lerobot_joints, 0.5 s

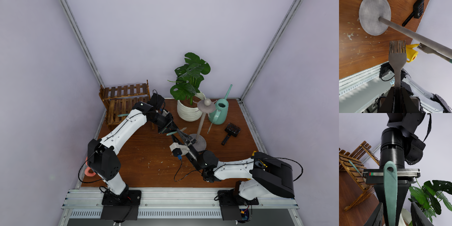R joints 64 85 28 76 24 -56, 234 24 288, 74 61 27, 26 -64 72, 39. L joints -29 97 92 -61 45 -53, 276 16 255, -10 -76 -64, 27 -64 72, 9. Camera -116 52 883, 63 0 -78, 0 -100 0
{"right_j1.pos": 64.1, "right_j2.pos": 85.4, "right_j3.pos": 27.9, "right_j4.pos": 75.7, "right_j5.pos": 24.2, "right_j6.pos": -56.1, "right_grip.pos": 43, "left_j1.pos": -28.5, "left_j2.pos": 96.6, "left_j3.pos": 92.5, "left_j4.pos": -60.8, "left_j5.pos": 45.5, "left_j6.pos": -52.6, "left_grip.pos": 10}

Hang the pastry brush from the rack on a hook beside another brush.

{"right_j1.pos": 62.9, "right_j2.pos": 87.8, "right_j3.pos": 29.8, "right_j4.pos": 74.6, "right_j5.pos": 22.4, "right_j6.pos": -54.8, "right_grip.pos": 0, "left_j1.pos": -28.5, "left_j2.pos": 96.5, "left_j3.pos": 92.4, "left_j4.pos": -60.8, "left_j5.pos": 45.5, "left_j6.pos": -52.7, "left_grip.pos": 0}
